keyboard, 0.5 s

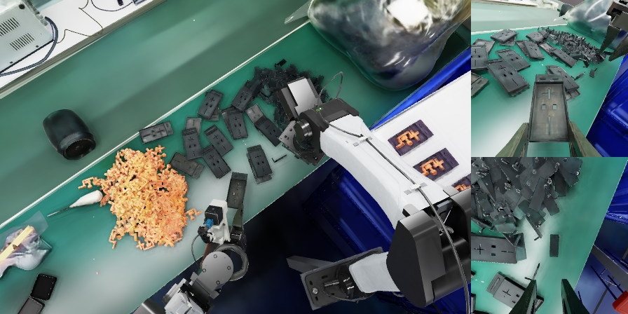R 158 704 228, 8 99 15, 79 3 -61, 27. L -9 720 85, 27 33 90, 95 -26 -19, 41. Camera 779, 0 96 28, 100 0 0

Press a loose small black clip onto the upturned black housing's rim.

R> f11 s1 x1 L> a4 f11 s4 e3 j8 x11
